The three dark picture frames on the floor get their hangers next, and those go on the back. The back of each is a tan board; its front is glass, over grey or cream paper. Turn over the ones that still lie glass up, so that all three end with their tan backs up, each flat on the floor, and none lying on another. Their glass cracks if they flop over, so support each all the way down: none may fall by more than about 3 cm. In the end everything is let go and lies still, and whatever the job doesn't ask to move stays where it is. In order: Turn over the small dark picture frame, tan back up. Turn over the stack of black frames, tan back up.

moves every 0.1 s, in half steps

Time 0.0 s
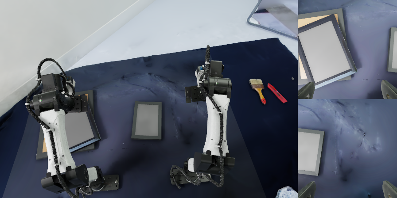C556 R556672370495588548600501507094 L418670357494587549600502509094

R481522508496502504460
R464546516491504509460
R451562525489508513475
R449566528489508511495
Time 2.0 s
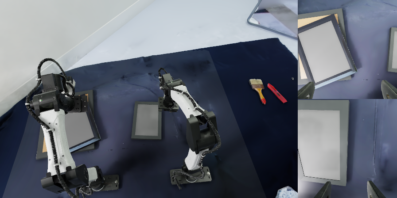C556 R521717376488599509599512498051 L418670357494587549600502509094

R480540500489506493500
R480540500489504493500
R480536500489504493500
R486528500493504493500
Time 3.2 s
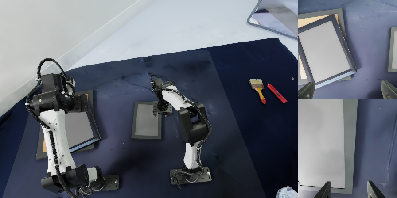C556 R515728375492600498600508495051 L418670357494587549600502509094

R497494510
R497494510
R497494510
R497494506
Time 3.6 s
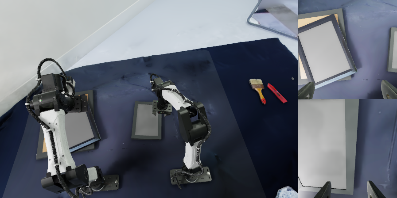C556 R515727376492600499600508494051 L418670357494587549600502509094

hold
R502500496
R505502494
R503502494
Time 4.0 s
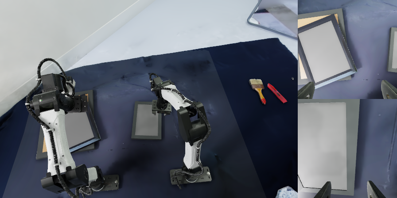C556 R514727377492600500600508494051 L418670357494587549600502509094

R503500492
R503500494
R503500494
R503500494
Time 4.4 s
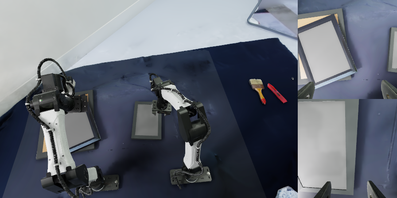C556 R515727376493600499600507494051 L418670357494587549600502509094

hold
hold
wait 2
R497526512506500501500
R494546521510500503500
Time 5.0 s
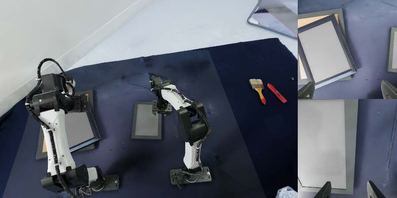C556 R515728376493600499600507494051 L418670357494587549600502509094

R491562527513500506500
R491560525511500505500
R494554519510500503500
R496544514508500503500
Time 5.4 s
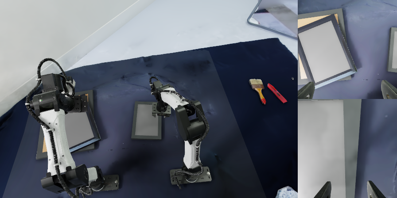C556 R514735377492600501600508494051 L418670357494587549600502509094

R499542506504500500500
R500540502
R500530504
R500528500500500500500
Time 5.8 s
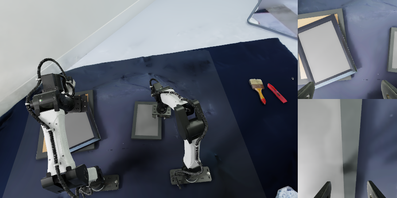C556 R515738377493600500600507494051 L418670357494587549600502509094

R502526498
R503530494498500500500
R505532491
R503530492498500500500
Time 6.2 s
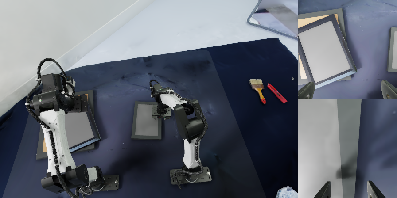C556 R515740376493600499600506494051 L418670357494587549600502509094

R502526496
R500520500
R500516502
R500514502
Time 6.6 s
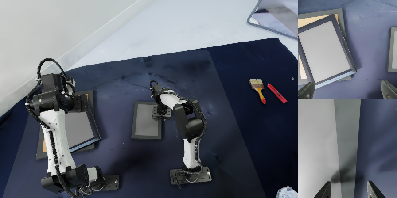C556 R515741376494600498600506494051 L418670357494587549600502509094

R500514502
R500514500
R500510500
R502508498
R502508498
R502508498
R500508498
R500508498
R500508498
R500508498
R502508498
R500508498
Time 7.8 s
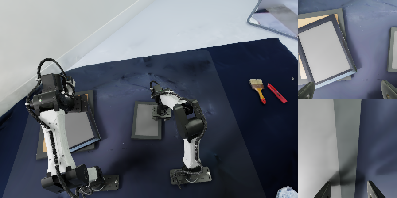C556 R515742376494600499600506494051 L418670357494587549600502509094

R500508498500500500460
R502508498500500500460
R508510497498500498475
R509506491496500498488
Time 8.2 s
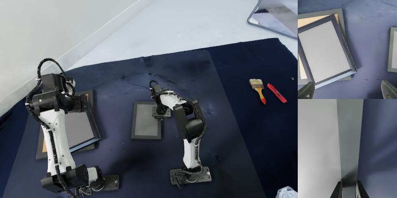C556 R514742377492600500600508495020 L418670357494587549600502509094

R507506491496500498488
R507506489496500498488
R512494479493500491490
R519480470487500487490
R516468482494500485490
R513456491498500484490
R513458491498500484490
R513462491497500488490
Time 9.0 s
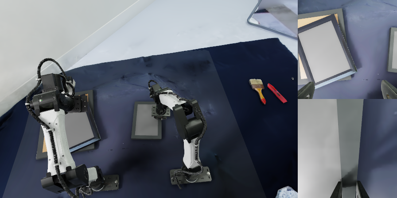C556 R514740376496600500600504495020 L418670357494587549600502509094

R511468493497500492490
R511470493497500494490
R511470493497500494490
R509470493497500494490
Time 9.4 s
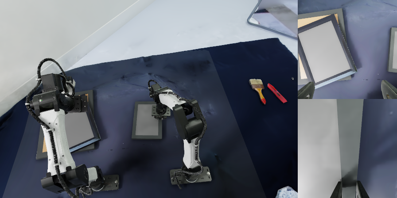C556 R515739376498600500600502495020 L418670357494587549600502509094

R507474493
R501480494
R496486496
R494488497
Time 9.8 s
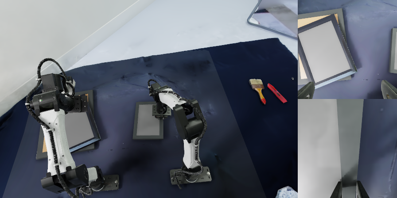C556 R517738376501600498600499495020 L418670357494587549600502509094

R494490499
R494492499
R494492501
R494492501
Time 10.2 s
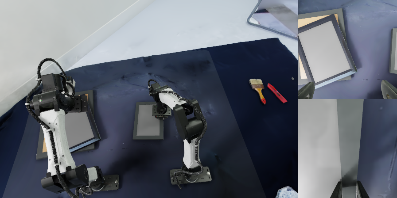C556 R517737375502600497600498495020 L418670357494587549600502509094

R494492503
R493494505
R493496505
R495498506
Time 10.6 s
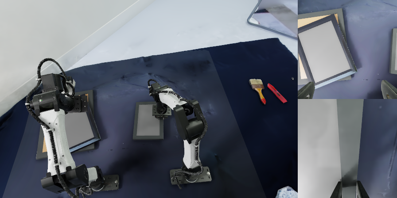C556 R517736375501600497600499495020 L418670357494587549600502509094

R495500506
R495500506
R495500506
R495500506
R495500506
R495500506
R497500506
R497500506
R497500506
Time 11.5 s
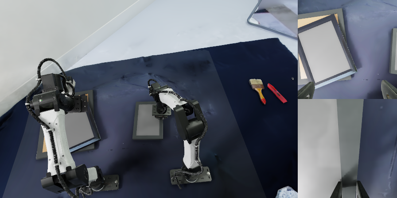C556 R516736375501600498600499495020 L418670357494587549600502509094

R498500504
R500500504
hold
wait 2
R516476482494494485490
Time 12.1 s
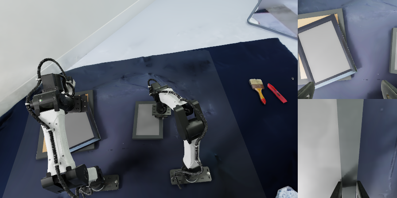C556 R516736376500600498600500495020 L418670357494587549600502509094

R530450463487488470490
R534436464490478465490
R540436466492472463490
R549442473494464461490
